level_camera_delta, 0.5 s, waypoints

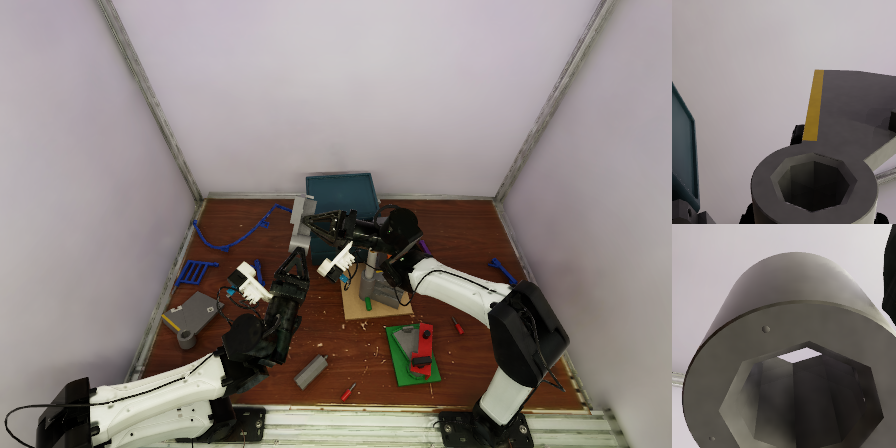R -56 511 433, -97 -21 12, 15 -91 -39, 6. L -80 545 363, 20 -20 96, 22 -95 -24, 63. Camera 874, 0 77 64, 100 0 0

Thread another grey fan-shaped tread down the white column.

R500500502499501500494 L499483519502499494501
